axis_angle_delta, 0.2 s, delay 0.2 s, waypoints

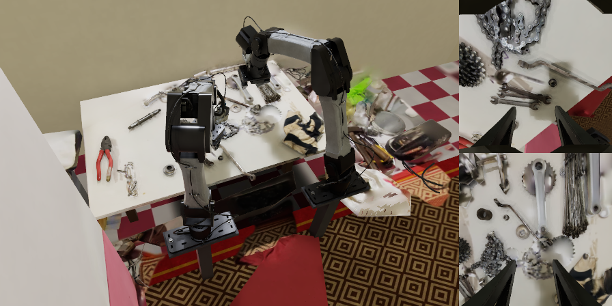R 445 -109 131, 35 0 -94, -7 -100 -3, 56. L 270 116 73, 9 -6 -99, -80 -60 -4, 61. Camera -441 303 856, 62 -23 -75, -35 -94 0

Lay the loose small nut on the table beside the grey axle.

right position: -1.3 -1.6 1.2; rotation: -0.13 -0.50 -0.86 0.6; gripper: 5.6
left position: -1.0 -1.2 0.3; rotation: -0.80 -0.29 0.53 2.9; gripper: 6.2
